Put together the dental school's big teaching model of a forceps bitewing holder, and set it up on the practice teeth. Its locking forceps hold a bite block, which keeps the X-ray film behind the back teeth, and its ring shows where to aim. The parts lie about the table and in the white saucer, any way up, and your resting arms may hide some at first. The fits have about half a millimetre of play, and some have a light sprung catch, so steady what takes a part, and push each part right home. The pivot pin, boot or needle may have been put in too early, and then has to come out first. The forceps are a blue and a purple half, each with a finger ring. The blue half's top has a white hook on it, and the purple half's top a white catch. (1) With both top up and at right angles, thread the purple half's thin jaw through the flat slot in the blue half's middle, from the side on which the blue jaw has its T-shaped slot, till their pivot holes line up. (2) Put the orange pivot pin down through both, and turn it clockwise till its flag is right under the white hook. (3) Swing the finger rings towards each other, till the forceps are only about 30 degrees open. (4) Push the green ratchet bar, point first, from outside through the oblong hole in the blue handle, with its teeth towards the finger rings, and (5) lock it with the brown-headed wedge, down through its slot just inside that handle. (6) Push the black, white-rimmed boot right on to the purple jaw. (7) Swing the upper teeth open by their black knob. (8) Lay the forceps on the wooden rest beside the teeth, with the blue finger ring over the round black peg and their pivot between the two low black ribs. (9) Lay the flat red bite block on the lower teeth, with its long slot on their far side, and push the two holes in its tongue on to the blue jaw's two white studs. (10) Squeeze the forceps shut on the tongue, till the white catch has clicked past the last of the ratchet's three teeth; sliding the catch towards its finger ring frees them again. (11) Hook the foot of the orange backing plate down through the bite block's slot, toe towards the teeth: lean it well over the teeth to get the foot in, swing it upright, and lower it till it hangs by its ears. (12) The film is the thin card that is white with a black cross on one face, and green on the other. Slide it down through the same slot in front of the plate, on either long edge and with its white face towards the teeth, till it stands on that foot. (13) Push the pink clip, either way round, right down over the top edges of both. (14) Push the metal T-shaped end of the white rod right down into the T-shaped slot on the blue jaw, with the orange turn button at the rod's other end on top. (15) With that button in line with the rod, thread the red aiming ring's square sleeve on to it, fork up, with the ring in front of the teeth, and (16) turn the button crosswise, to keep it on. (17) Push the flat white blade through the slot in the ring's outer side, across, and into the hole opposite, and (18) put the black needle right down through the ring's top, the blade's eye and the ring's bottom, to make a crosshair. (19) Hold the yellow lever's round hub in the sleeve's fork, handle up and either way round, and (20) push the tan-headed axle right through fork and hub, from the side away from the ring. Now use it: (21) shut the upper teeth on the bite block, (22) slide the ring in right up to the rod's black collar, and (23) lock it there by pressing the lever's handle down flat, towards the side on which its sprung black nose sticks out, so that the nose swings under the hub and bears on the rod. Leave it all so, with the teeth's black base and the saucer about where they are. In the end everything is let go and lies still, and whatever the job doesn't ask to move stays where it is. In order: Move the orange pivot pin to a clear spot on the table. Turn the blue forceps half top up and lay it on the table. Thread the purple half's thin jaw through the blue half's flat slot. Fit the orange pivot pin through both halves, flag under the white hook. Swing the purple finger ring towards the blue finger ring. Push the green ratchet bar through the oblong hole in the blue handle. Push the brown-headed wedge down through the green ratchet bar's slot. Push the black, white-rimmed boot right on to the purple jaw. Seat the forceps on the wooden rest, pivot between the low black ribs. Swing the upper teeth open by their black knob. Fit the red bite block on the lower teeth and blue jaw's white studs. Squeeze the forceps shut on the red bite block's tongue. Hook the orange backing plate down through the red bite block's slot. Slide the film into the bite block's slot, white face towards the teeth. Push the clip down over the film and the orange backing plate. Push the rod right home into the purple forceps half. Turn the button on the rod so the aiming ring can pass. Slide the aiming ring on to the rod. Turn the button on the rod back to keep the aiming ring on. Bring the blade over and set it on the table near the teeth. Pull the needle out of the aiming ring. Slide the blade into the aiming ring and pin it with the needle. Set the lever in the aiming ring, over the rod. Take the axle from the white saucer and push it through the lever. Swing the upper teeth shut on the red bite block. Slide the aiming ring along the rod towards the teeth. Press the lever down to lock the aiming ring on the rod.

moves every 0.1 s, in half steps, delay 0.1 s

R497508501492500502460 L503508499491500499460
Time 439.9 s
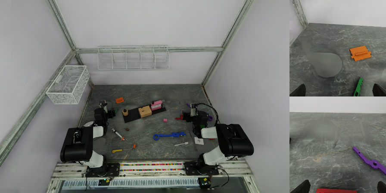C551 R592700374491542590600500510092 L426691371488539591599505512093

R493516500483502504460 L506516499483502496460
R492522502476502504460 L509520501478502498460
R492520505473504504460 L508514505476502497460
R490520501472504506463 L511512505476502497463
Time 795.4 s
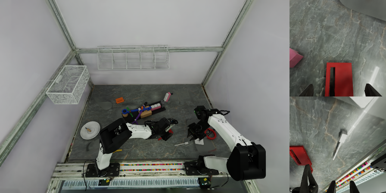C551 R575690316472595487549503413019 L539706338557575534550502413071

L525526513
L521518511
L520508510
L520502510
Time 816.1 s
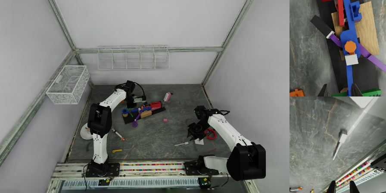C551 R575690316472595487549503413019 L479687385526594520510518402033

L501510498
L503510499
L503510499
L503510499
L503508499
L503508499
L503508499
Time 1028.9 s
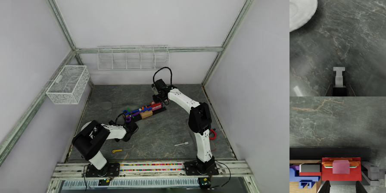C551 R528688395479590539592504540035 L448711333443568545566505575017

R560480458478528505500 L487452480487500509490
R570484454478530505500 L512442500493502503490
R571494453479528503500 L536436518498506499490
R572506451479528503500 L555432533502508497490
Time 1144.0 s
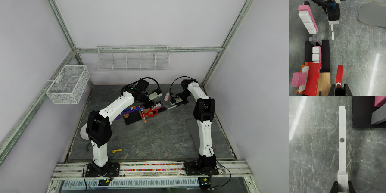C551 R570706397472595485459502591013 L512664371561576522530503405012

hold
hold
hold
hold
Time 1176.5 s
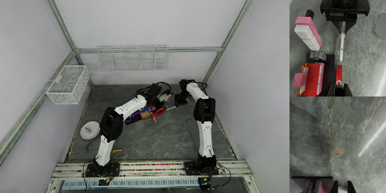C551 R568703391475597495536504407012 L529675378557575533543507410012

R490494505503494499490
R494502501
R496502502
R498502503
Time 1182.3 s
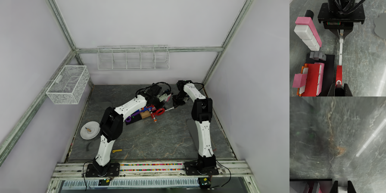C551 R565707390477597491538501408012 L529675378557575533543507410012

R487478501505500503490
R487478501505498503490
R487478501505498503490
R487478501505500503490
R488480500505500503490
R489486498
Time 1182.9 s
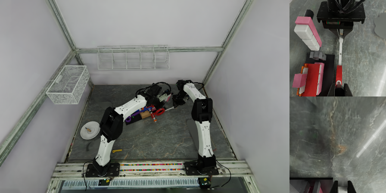C551 R565705390478597494538503408012 L529676378557576533543507410012

R491494496
R501506498
R512510500
R513510501
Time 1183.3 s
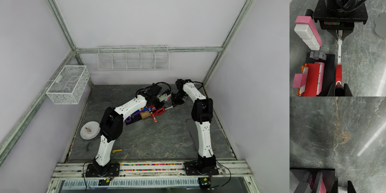C551 R562703389475597494539504408012 L529676378556576533543507410012

R509508504
R509508504
R509508504
R509508504
R508508503
R506506502
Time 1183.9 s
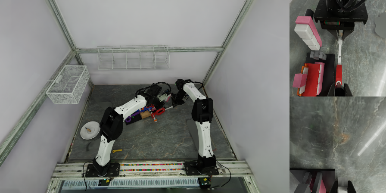C551 R562703390475597494539504408012 L529676378556576533543507410012

R502506501
R502506501
R494506498
R487506499
R480504494
R478504490
R474504488
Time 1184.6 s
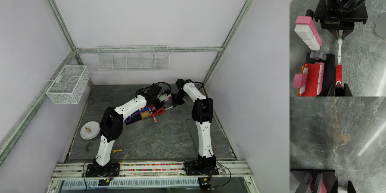C551 R562704390476597494538504408012 L529675378557575533543507410012

R470502488
R470496488
R469492489
R464490489
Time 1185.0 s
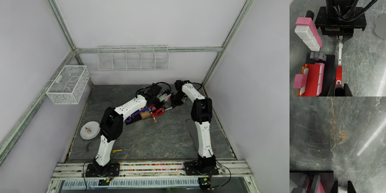C551 R560705388476597493538503407012 L529675378557575533543507410012

R459490486
R455490485
R450492482
R447492483
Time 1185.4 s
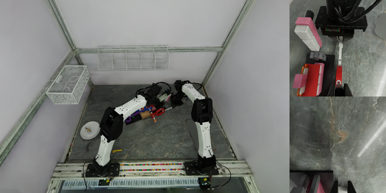C551 R560705388478597494538503407012 L529675378557575533543507410012

R444494480
R439494477498498506490
R437494476497498508490
R437494476496498509490
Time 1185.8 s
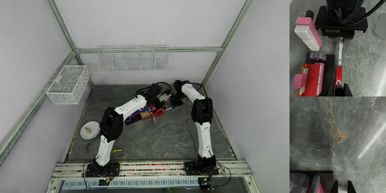C551 R560704388480598496537503407012 L529675378557575533543507410012

R437494476496496509490
R437494476495496511490
R437494476495496511490
R437494476495496511490
R437494476495496511490
R437494476495496511490
R437494476497496512490
R439494477497496512490
R439494477495496511490
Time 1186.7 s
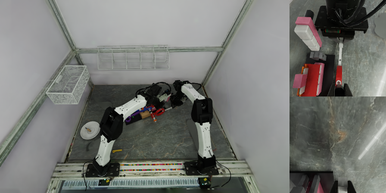C551 R560704388481598496537504407013 L529675378557575533543507410012

R439494477495496511490
R439494477495496511490
R439494477495496511490
R500500500500500500490
hold
R496500500
R492500497
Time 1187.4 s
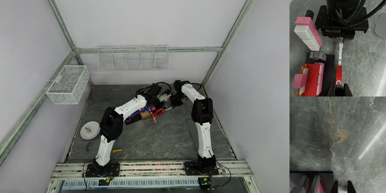C551 R560704388481598496537504407013 L529675378557575533543507410012

R492500497
R492498497498498503490
R491498496497496505490
R491498496496496507490
R493500496496496507490
R495502497495496508490
R494502498495496508490
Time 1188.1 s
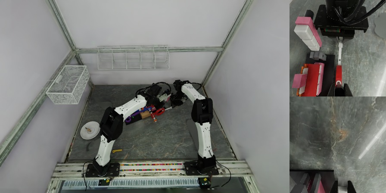C551 R560704388479598496538504407013 L529675378557575533543507410012

R494502498496496507490
R495502497497498505490
R498500496
R498500496
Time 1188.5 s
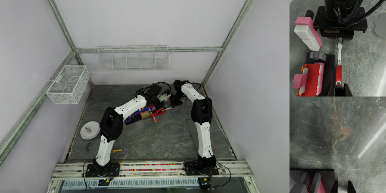C551 R559704388478597495539504408013 L529675378557575533543507410012

R498502496
R498500496
R498502496
R498502496
R498502496
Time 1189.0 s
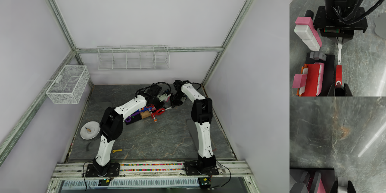C551 R559704388477597495539504408013 L529675378557575533543507410012

hold
hold
hold
hold
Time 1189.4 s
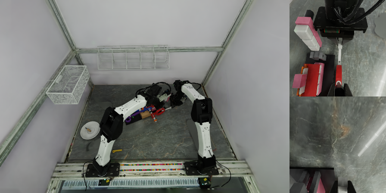C551 R559704388476597494539504408013 L529675378557575533543507410012

R497500498
R489500498
R484500495501498498490
R483498494
R487498494
R484498492
R484496492504500498490
R485494493
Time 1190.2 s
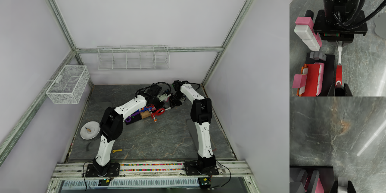C551 R557705387476597493540503408013 L529675378557575533543507410012

R489490495
R493484500507500497490
R494484501507500497490
R494484501507500497490
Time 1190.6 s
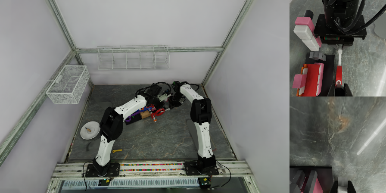C551 R556706386475597493539503408013 L529675378557575533543507410012

R494484501507500497490
R496484502507500497490
R501486503
R505490503
R505494503
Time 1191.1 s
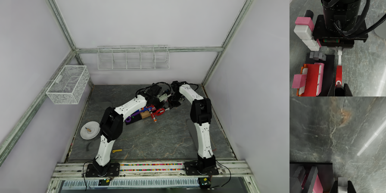C551 R554705386476597494540504408013 L529675378557575533543507410012

R505494503
R505494503
R503496502
hold
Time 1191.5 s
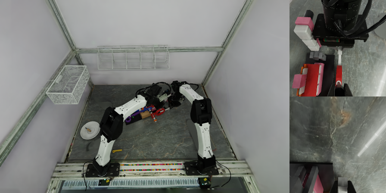C551 R555704386477597495540505408013 L529675378557575533543507410012

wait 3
R491498499
R483498496
R480498494
R477498492
R477498492
R478498490
R479500491
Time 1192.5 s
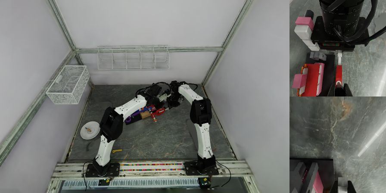C551 R552703385478597495540505408013 L529675378557575533543507410012

R481500493
R485502493
R489502495
R492502497
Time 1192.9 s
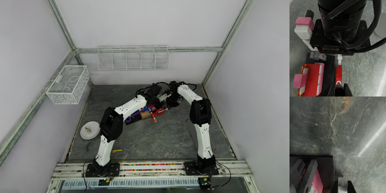C551 R551703384478597496540505408013 L529675378557575533543507410012

R492502497
R492502497
R492502497
R494502498
R497502498
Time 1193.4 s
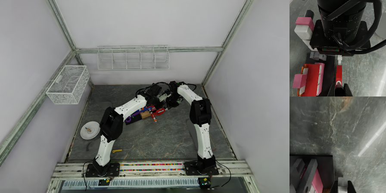C551 R550703384478597496540505408013 L529675378557575533543507410012

hold
hold
hold
hold
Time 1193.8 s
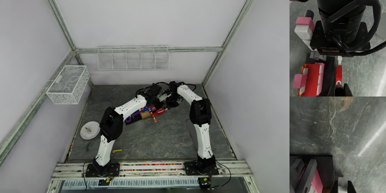C551 R550704384478597496539505408013 L529675378557575533543507410012

R494500498
R489498495497502501490
R483498494
R481498493
R484498492
R485498493
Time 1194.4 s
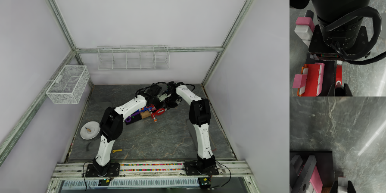C551 R547704383477597495539504408013 L529675378557575533543507410012

R491498496
R495498497
R495498497
R495498497
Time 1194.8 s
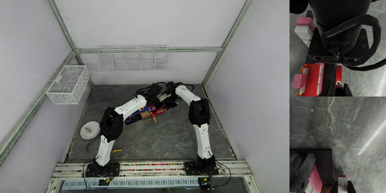C551 R547704382478597495539504408013 L529675378557575533543507410012

R497498498
R496498500
R496498500
R496498500
R496498500
R496498500
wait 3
L499504502498502499490
L499506502
L502510501
L502514501
L501518503
L502520501
L500524500
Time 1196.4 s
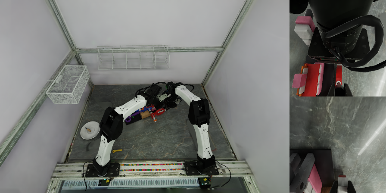C551 R546704382478597495538503408013 L529676378557576533543507410012

L500526500497500498490
L500522500
L500516500
L500512500
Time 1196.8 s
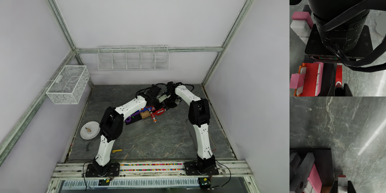C551 R546703382478597494539503408013 L529678378557576533543507410012

L500510500
L500510500
L500510500
L502508501
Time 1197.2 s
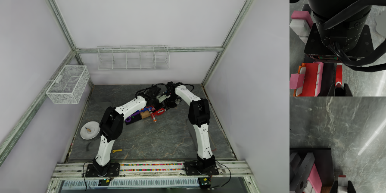C551 R546703382478597494539503408013 L529679378557575532543506410012

L502506501
L503504499
L503506499
L503506499
L503506499
L503504499
L503504499
L500504500
L500504500
L500504500
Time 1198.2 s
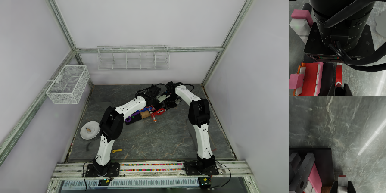C551 R546703382478597495539504408013 L529679378557575532543506410012

L503508502503502499490
L504512505
L502518504
L501518503
L501514503
L499510502
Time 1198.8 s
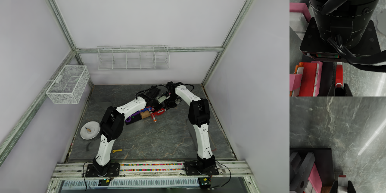C551 R546703382478597495539504408013 L528683378557575532543505410012

L497512501
L498512499
L498508499
hold
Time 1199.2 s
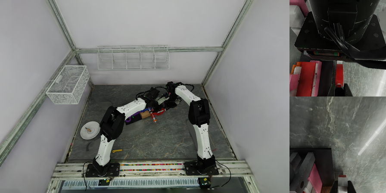C551 R546703382478597495539504408013 L528685378558575532543505410012

L497496501
L497494501
L497494501
L498494499
L498494499
L498494499
L497494501
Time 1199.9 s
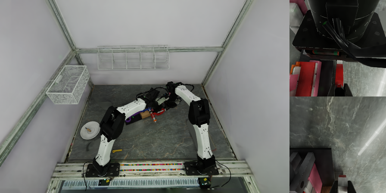C551 R546703382478597495539504408013 L528686378558575532543506410012

L497494501
L497494501
L498494499
L498494499
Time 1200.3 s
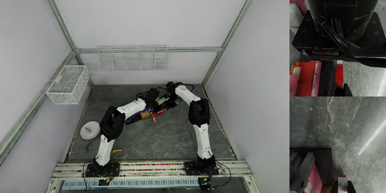C551 R546703382478597495539504408013 L528686378558575532543506410012

L498494499
L500498500
L500500500
L499504502498498499490
L499508502
L497512501
L498516499
L498512499
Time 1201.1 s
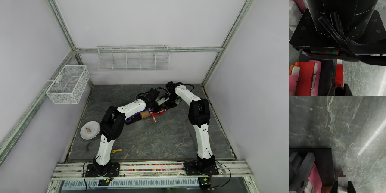C551 R546703382478597495539504408012 L528687378558575532543506410012

L501506498
L501504498
L499504497
L498504499
L498504499
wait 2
R500500500500498500516 L501502498497500501518
R501500498500498500516 L501502498497500501518
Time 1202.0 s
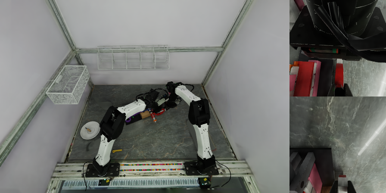C551 R546703382478597495539504408014 L528688378558575533543506410014

R500500500501498498513 L501502498497500501515
R522508500500500488500
R531508501500502486500
R532508502500502486500
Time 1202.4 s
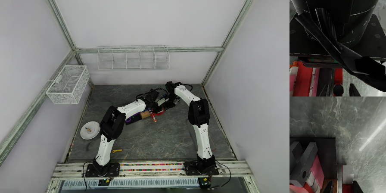C551 R542702382472596494539506408027 L528688378558575532543505410028

R529498495497500486500 L493496496
R529488488494498487500 L487488491499500502500
R530476493497498491500 L480478490
R535472501497500493500 L475466487
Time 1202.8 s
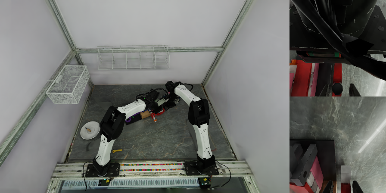C551 R544701382475597495540505409027 L527688377557576531543504410028

R539476506496500495500 L473460487
R539480506 L473460487
R535492501494500494500 L476470489
R529506495492500495500 L477480488
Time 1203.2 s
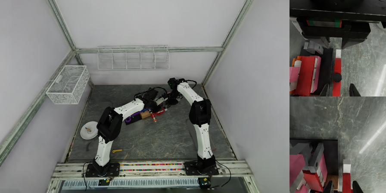C551 R548694385475597498540508409027 L525683376558575532543504410028

R524514492492498495500 L480488490
R524514496492500495500 L480486490
R523512501493500496500 L481482493
R524512503493502496500 L483478494
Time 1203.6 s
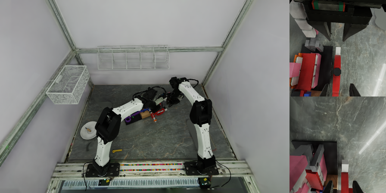C551 R550693385475597498540508409027 L523682375558576531544503410028

R520518499493500496500 L484482495
R515526495492500495500 L487486494
R512528493490500494500 L489490495
R512528493490500494500 L491490496
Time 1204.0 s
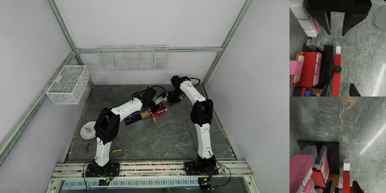C551 R551691386475597499540509409027 L523681375558576531544503410028

R510528492490500494500 L491490496
R512530493490500494500 L491490496
R509526494492500495500 L492490497
R508516495495500497500 L497492498
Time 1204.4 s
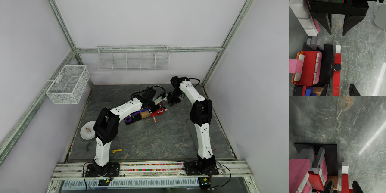C551 R552694385477597495540505408027 L522680374558576531543504410028

R506504499
hold
L500504500
hold
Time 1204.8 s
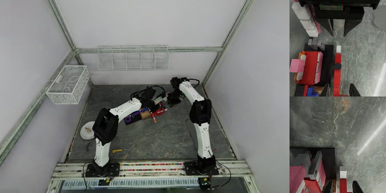C551 R553695385478597495540504408027 L521679374558575532543505410028

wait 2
L480514480496502509500
L459524460494506520500
L461520461494506517500
L453518458495506523500
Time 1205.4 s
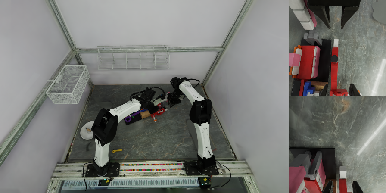C551 R553695385478597495540504408027 L518682370554580527540504408028

L447520457495508526500
L454520464497506524500
L449522458495506526500
L443520452494506527500
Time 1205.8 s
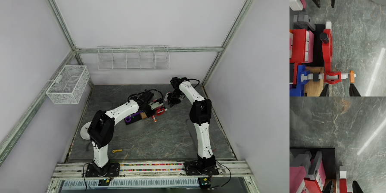C551 R553695385478597495540504408027 L512683364548585523536505407028

L435522439495506530500
L431522434494508532500
L430524436493508533500
L429528433492510535500
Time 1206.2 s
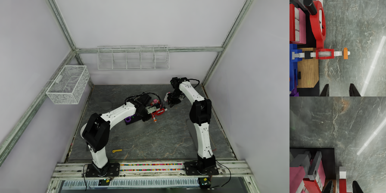C551 R553695385478597494540504408027 L503685355537591518532506406028

L447524449493508529500
L446524444493508529500
L442522442495508530500
L432526432493510533500
